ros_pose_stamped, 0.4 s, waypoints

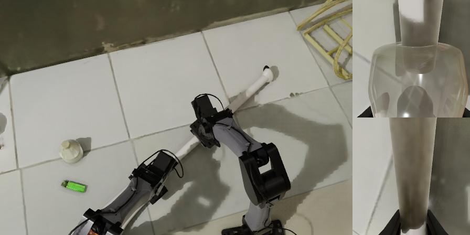R 361 -119 38, 27 6 -96, -81 -52 -26, 32. L 222 98 29, 30 10 -95, -78 -54 -30, 72. Camera -104 52 1204, 43 -7 -90, -16 -99 0
right_pose: {position: {x: 0.3610, y: -0.1191, z: 0.0384}, orientation: {x: -0.866, y: 0.481, z: -0.103, w: 0.093}}
right_gripper: {position: 0.0323}
left_pose: {position: {x: 0.2221, y: 0.0978, z: 0.0285}, orientation: {x: -0.871, y: 0.465, z: -0.110, w: 0.116}}
left_gripper: {position: 0.0721}

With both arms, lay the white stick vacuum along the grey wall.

right_pose: {position: {x: 0.3820, y: -0.1461, z: 0.0871}, orientation: {x: -0.859, y: 0.496, z: -0.095, w: 0.082}}
right_gripper: {position: 0.0000}
left_pose: {position: {x: 0.2553, y: 0.0731, z: 0.0788}, orientation: {x: -0.855, y: 0.499, z: -0.109, w: 0.094}}
left_gripper: {position: 0.0316}
